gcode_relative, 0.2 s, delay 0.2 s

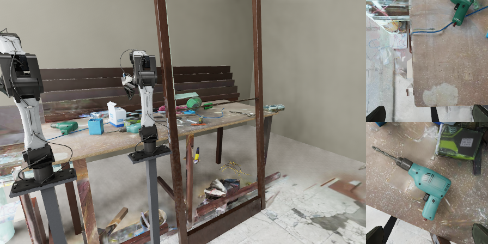R 296 -265 243, 30 8 -95, 47 -88 8, 92. L 279 259 304, 48 -2 -88, -2 -100 1, 92. Camera -847 123 444, 81 -51 -30, -54 -84 0

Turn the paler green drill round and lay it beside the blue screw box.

T1 G91 G1 X9.0 Y1.1 Z-24.7 A-3.0 B3.5 C12.8 S92.2
